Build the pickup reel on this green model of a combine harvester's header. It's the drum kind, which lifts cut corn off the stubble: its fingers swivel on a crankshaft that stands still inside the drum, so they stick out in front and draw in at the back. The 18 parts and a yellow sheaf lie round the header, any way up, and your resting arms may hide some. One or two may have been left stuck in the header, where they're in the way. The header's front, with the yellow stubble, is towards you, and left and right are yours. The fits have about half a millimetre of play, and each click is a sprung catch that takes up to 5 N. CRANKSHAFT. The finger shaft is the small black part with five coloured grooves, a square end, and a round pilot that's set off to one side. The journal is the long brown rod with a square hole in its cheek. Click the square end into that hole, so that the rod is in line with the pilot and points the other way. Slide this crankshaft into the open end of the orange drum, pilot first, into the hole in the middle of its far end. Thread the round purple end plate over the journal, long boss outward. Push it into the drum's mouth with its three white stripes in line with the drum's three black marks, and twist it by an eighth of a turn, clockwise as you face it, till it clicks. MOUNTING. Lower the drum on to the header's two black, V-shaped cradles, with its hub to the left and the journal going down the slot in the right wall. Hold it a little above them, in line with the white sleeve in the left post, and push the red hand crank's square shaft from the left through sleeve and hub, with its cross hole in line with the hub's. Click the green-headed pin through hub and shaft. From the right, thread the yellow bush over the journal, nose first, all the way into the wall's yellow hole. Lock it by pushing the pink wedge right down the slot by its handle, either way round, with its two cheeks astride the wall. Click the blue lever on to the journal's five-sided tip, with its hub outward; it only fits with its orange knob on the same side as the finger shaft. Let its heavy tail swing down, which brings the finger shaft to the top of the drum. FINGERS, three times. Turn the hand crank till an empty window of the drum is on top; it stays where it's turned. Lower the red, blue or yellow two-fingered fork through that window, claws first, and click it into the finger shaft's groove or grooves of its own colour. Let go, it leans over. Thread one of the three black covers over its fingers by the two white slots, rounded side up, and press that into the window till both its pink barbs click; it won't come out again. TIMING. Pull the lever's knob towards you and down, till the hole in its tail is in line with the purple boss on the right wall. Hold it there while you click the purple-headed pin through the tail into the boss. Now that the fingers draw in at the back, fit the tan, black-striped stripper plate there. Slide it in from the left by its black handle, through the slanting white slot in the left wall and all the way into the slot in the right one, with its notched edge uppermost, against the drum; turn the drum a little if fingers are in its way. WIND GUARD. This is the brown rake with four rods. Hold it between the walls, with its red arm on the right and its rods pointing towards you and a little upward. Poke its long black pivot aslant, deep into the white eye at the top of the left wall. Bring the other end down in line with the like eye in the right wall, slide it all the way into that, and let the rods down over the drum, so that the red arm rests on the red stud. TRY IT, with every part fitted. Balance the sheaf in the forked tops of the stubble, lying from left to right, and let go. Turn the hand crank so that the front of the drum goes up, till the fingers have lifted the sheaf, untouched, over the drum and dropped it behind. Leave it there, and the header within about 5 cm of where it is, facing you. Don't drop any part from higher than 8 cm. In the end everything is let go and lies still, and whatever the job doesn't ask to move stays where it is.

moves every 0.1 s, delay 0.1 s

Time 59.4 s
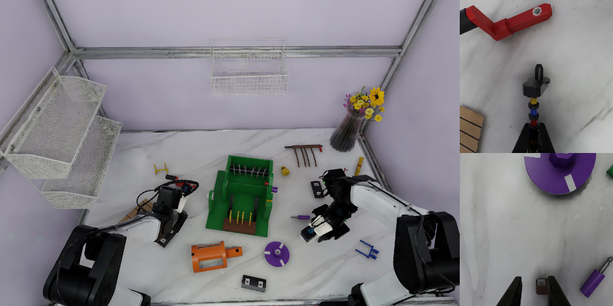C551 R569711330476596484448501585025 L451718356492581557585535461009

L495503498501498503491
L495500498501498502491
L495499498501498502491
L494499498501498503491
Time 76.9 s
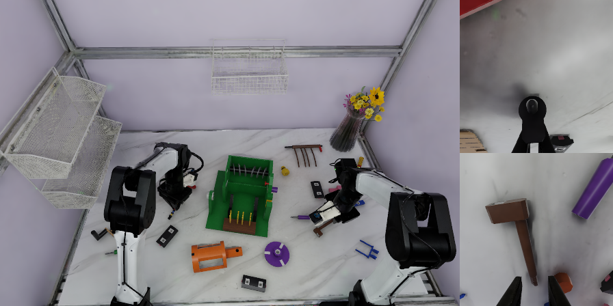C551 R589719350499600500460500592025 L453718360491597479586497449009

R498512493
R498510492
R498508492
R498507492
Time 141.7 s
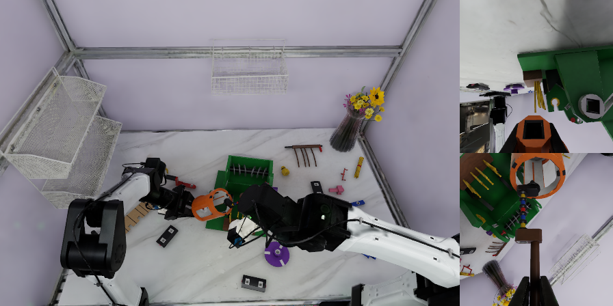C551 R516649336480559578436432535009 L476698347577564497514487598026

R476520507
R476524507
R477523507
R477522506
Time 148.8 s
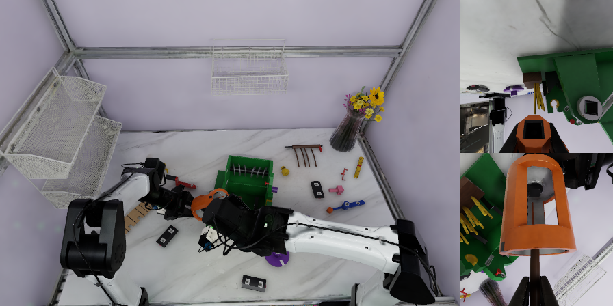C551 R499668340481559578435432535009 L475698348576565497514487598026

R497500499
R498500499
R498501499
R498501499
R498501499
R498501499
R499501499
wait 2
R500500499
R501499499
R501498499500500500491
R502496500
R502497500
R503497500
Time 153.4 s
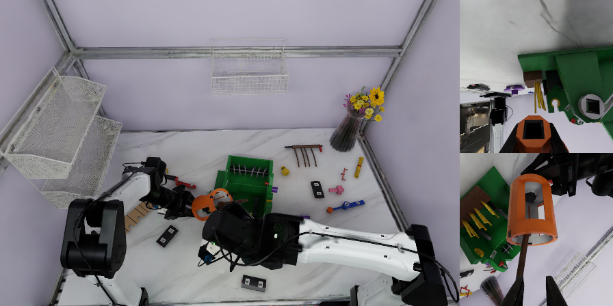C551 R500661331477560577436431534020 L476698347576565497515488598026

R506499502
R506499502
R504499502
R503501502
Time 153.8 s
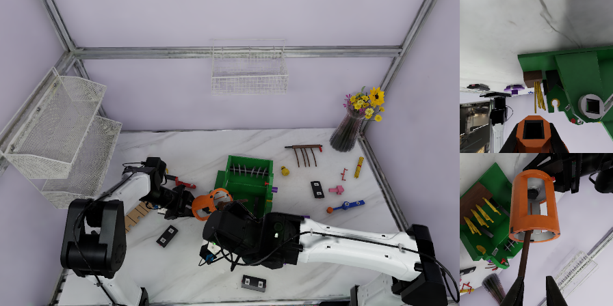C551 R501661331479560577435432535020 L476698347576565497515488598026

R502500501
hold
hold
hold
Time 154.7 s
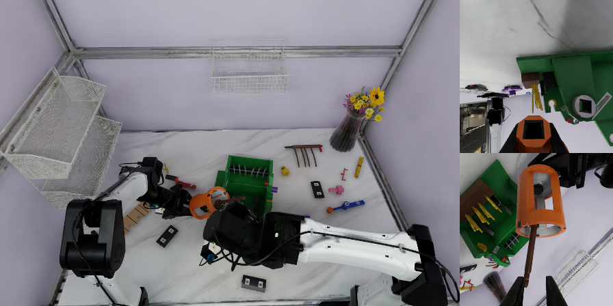C551 R502661331480560578435433535020 L472698349576565501509488599026

L478500510500491499490
L482500507500493499490
R503509500498499498519 L487500505500495499490
R506517500495498495519 L489500504500496499490
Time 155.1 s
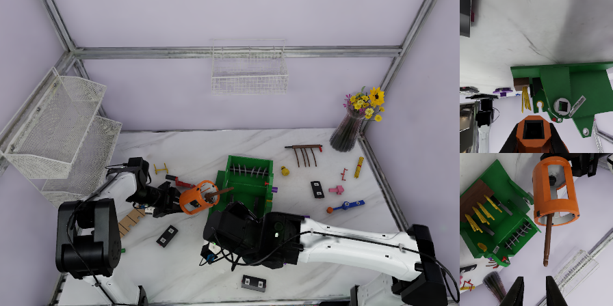C551 R502661331480560578435433535024 L465698352576565508500488599026

R513530499491497491511 L494500502
R520543497486497487500 L498500501
R520542495487496487500
R522543491485495486500
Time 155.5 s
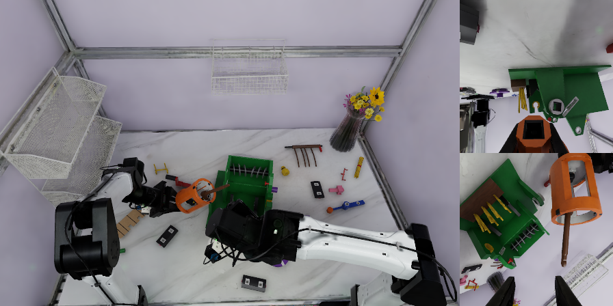C551 R506668332485567573431440541039 L462698353575565510497488599026

R524545488483495486500
R524542489484496487500
R527542486483496487500
R529543484481496487500
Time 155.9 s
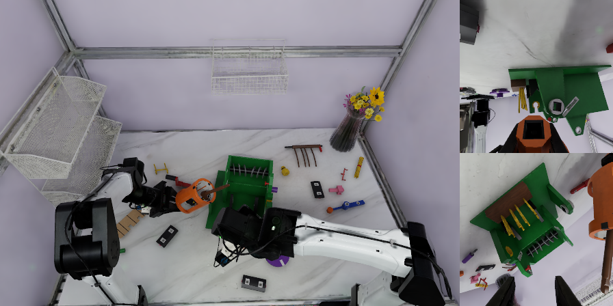C551 R512678331491576564425453546039 L462698353575565510497488599026

R528539484482496488500
R531538481481496488500
R533538478480497488500
R531533478482497489500
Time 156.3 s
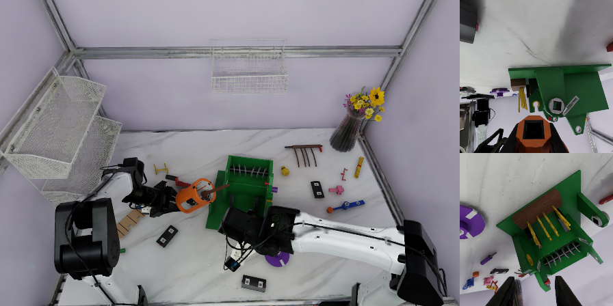C551 R518687329498584554422465551039 L463698353576565510497488599026

R534532476480498489500
R534530475479498490500
R533527475481498490500
R531525475482498491500
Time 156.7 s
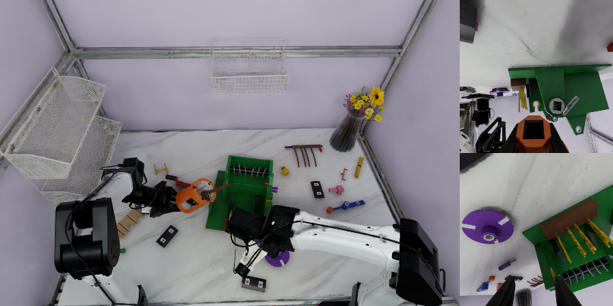C551 R527696324507592539420482557039 L463698353576564510497488599026

R527521476483498492500
R526519478484498493500
R522515481487498494500
R520515482489498495500
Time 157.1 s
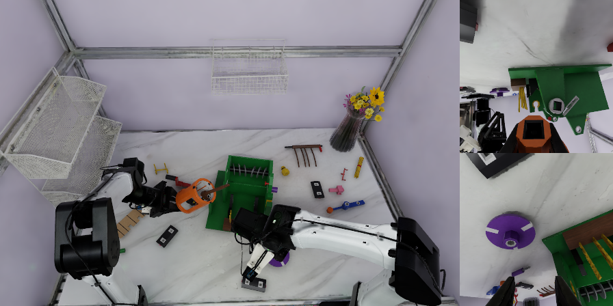C551 R531700321512595530419491559039 L463698353576564510497488599026

R517515484491498496500
R517515486491498496500
R514513488492498497500
R511512490493498498500
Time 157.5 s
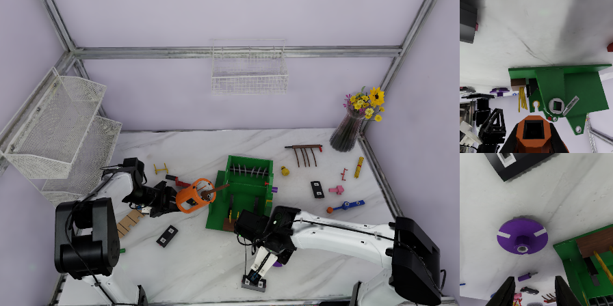C551 R534703320514595526419496559039 L463698353576564510497488599026

R510513490494498498500
R510514491495498498500
R509512491495498498500
R509510491495498498500
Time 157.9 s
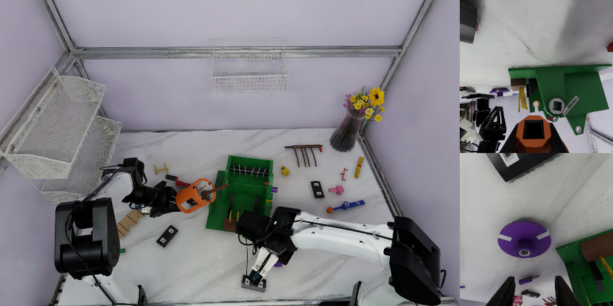C551 R535705320514596525419496559039 L463698353576564510497488599026

R508508491495498498500
R509508490495498497500
R510507490495499497500
R510507490494499497500
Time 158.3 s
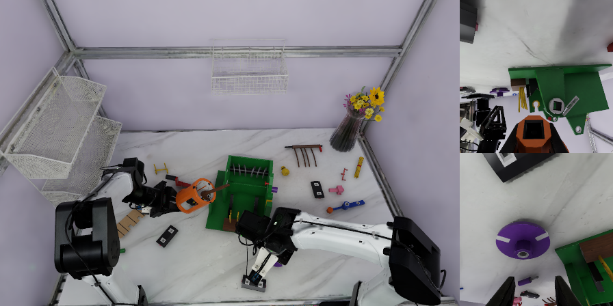C551 R535705320513596526419496559039 L463698353576564510497488599026

R508506491495499498500
R506503494496499498500
R505501495
R503499497
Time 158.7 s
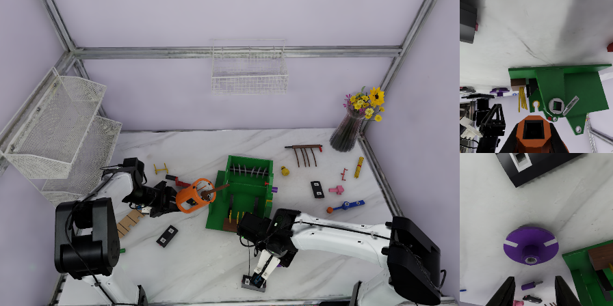C551 R536707318515596522419499558039 L463698353576564510497488599026

R502499499
hold
hold
hold
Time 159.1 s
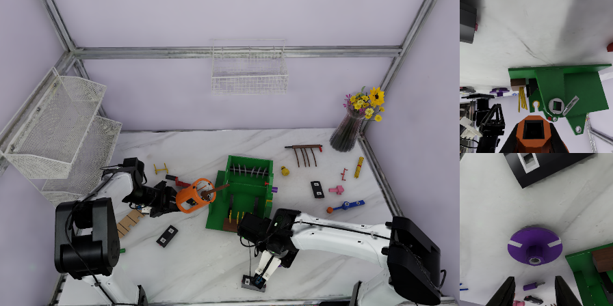C551 R537707317516597521418501558039 L463698353576564510497488599026

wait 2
R500501501501492501500
R502502502502485500500
R502508503502479500500
R501513506503475500500
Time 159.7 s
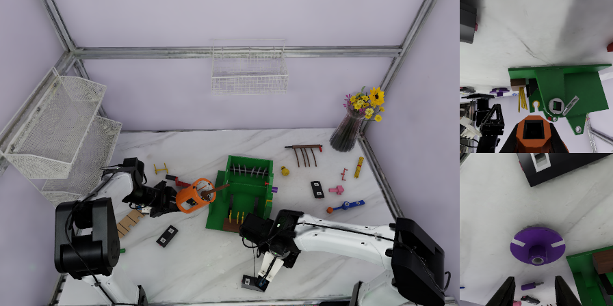C551 R539708317514597522413502549039 L463698353576564510497488599026

R498517509503481501500
R495516510503488501500
R492512510503494502500
R492511509503496502500
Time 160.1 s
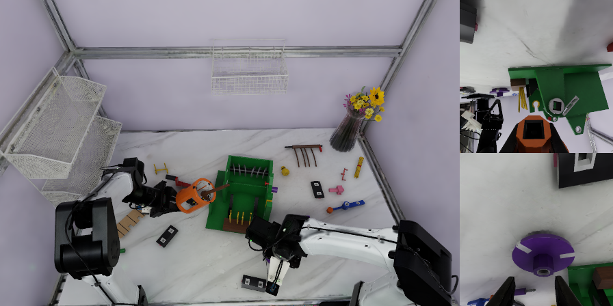C551 R540711318512597524407502537039 L463698353576564510497488599026

R496513507
R498515506
R498513505
R498512505
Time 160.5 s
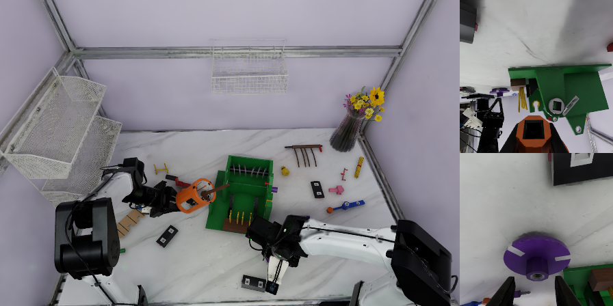C551 R539714319509596525406500535039 L463698353576564510497488599026

R498512505
R499511504
R499510503
R498508502
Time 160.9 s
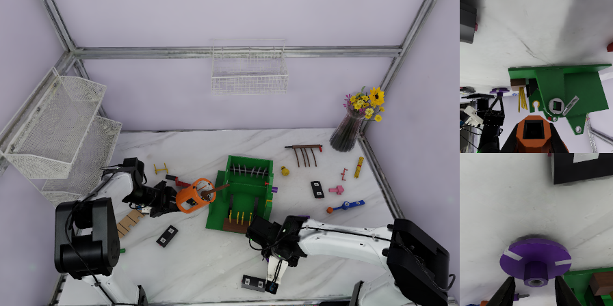C551 R539715320509596525406500534039 L463698353576564510497488599026

R499507502
R499507502
R499507502
R500506502
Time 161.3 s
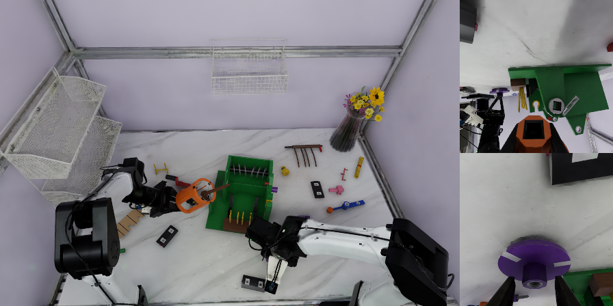C551 R539716320509596525406500534039 L463698353576564510497488599026

R500503501
hold
hold
hold
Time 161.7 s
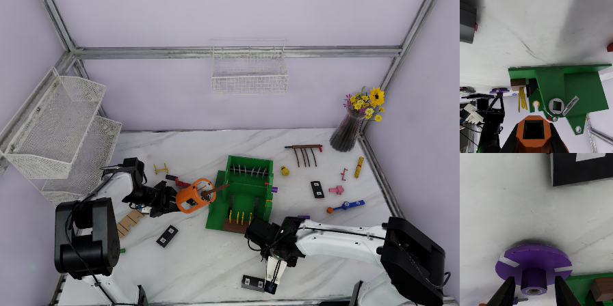C551 R539717320509596526406500534039 L463698353576564510497488599026

hold
R500500500500500500461
R500500500500500500461
R500500500500500500477
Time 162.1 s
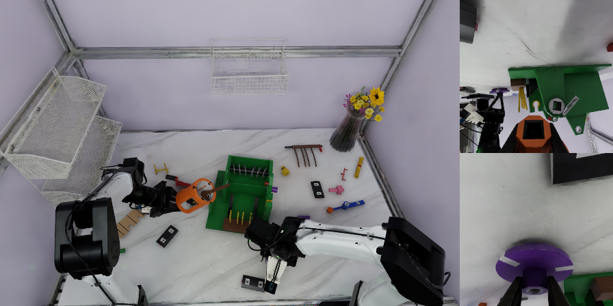C551 R539717320509596526406500534024 L463698353576564510497488599026

R500500500500500500477
R500500500500500500477
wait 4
R500493499
R500487499
R498476500499501501490
R495465501499501503490
R480452509500502510490
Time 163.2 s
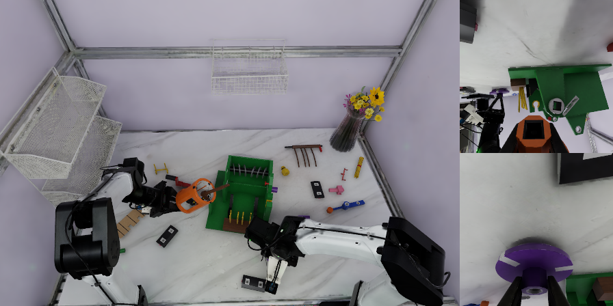C551 R539714320511596525406502534024 L463698353576564510497488599026

R469445514499502516490
R464441519498503520490
R463439520497502522490
R466437518497501522490
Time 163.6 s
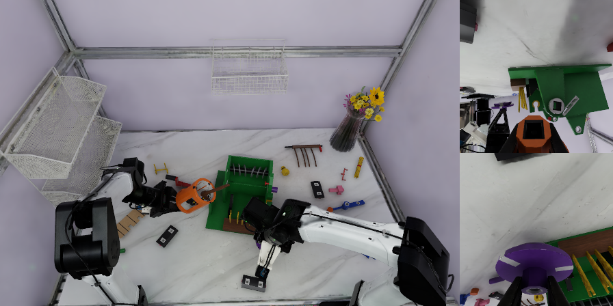C551 R529700327498596527408488537024 L463698353576564510497488599026

R468436517498499523490
R471435516498498523490
R473434515499498523490
R475431515500497524490
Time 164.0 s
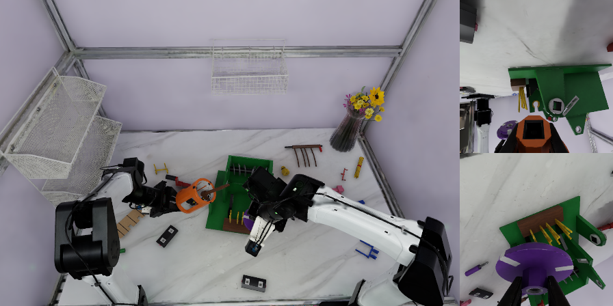C551 R520681334478594527414468539024 L463698353576564510497488599026

R476430515501496525490
R479434515503494526490
R480438514504494526490
R481454514506493526490
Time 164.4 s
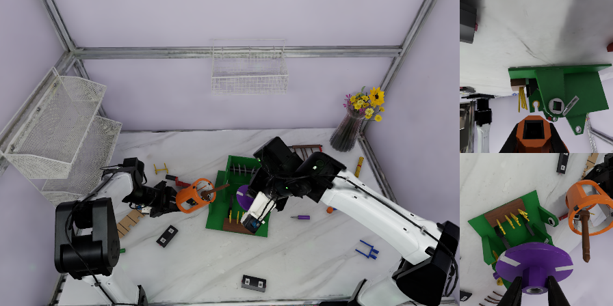C551 R515663341458586529422449538024 L463698353576564510497488599026

R481462514508492526490
R483468511509493523490
R483474507509493520490
R482475505509494517490
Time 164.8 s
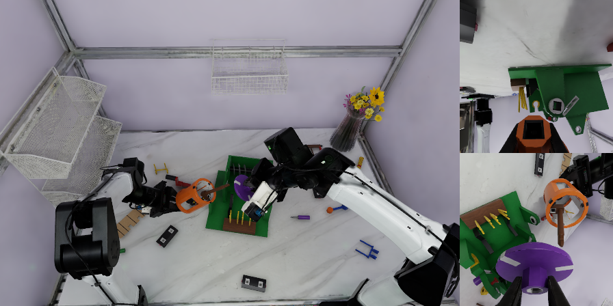C551 R512659346443577530431436534024 L463698353576564510497488599026

R483477505508495516490
R486477504507496514490
R487477503507497512490
R487478501506497511490
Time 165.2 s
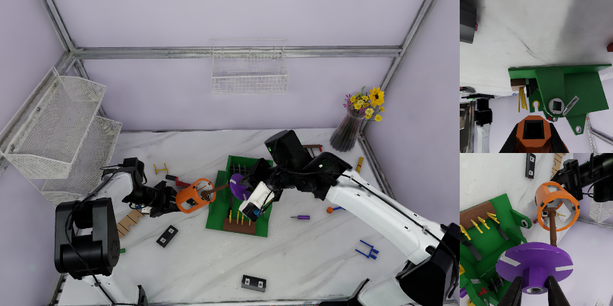C551 R509660347439573530434432531024 L463698353576564510497488599026

R487479501506498510490
R489480500505498509490
R491480499504498508490
R492480499504498508490
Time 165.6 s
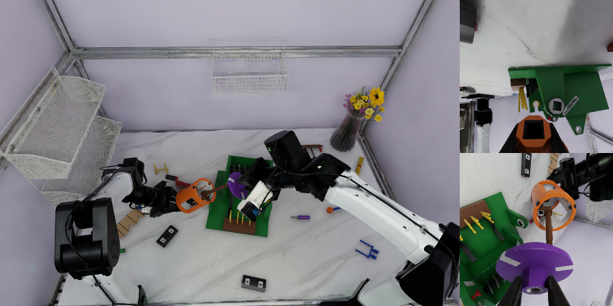C551 R508660348437571531435430529024 L463698353576564510497488599026

R492480498504498508490
R492480498503498508490
R492481498503498508490
R493482497503498507490
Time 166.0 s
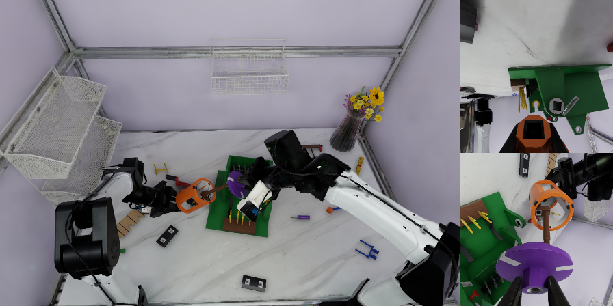C551 R507659348436570532436429529024 L463698353576564510497488599026

R495485497502499505490
R497489498501499503490
R499495499
R500497501
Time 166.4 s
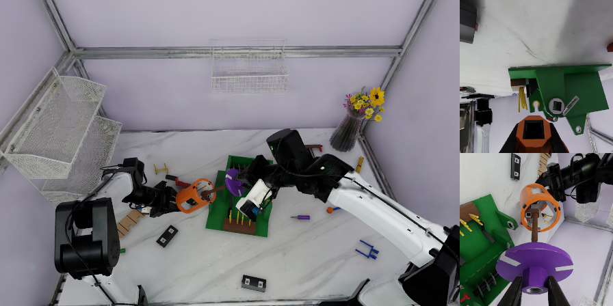C551 R506655348432566532439425526024 L463698353576564510497488599026

R500498501
R500498501
R500498502
R500498501
hold
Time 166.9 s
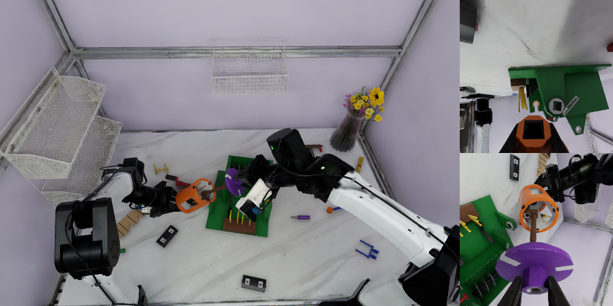C551 R506655348432566532440425526024 L463698353576564510497488599026

R501502501
R501503500
R501503500
R501503500
R501503501
